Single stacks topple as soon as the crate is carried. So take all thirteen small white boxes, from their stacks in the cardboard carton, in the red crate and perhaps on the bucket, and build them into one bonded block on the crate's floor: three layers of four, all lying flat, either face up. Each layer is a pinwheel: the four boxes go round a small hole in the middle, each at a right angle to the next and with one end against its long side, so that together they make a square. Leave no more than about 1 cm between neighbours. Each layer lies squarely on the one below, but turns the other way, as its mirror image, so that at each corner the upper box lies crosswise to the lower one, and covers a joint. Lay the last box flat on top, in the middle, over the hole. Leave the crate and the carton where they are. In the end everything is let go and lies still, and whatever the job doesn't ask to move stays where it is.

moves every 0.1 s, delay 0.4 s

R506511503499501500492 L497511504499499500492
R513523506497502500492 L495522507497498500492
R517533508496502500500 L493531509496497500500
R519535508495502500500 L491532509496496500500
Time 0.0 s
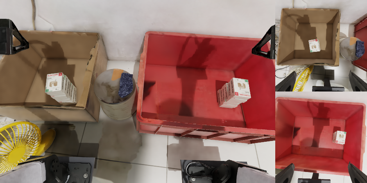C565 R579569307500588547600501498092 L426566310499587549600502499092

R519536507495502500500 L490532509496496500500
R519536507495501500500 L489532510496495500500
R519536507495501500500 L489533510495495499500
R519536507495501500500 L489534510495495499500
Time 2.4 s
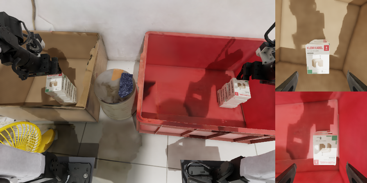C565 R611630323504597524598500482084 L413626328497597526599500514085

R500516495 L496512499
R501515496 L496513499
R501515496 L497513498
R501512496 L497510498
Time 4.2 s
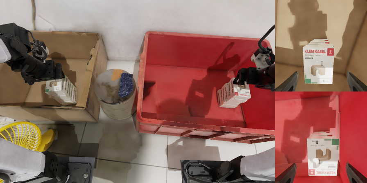C565 R613639323504597524598500482084 L412635328496597524599500517085

R500519496 L494515494
R499516495 L498515494
R500511498 L500513497
R500508499 L501512498
R500508499 L502511498
R500508498 L502510498
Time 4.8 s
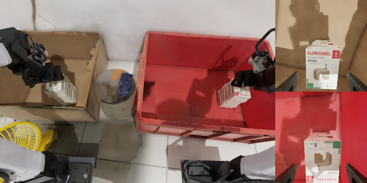C565 R613644323505597524598500482084 L410638327495597525598500519085

R500508498 L502509498
R500508498 L501509498
R500506499 L501507498
R500504499 L502504498
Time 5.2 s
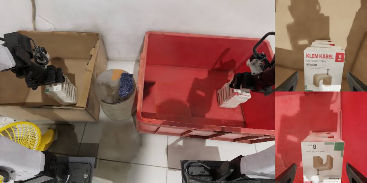C565 R613646323505597524598500482084 L410642327495597525598500519085

L502502499
hold
L502501499
L502501499
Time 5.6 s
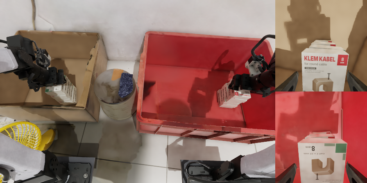C565 R613649322505597524598500482084 L410645327495597525598500519085

hold
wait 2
R499500500500500500470 L500500500500501500469
R499500500500500500470 L500500500500500500469
R500499500500500500486 L500500500500500500486
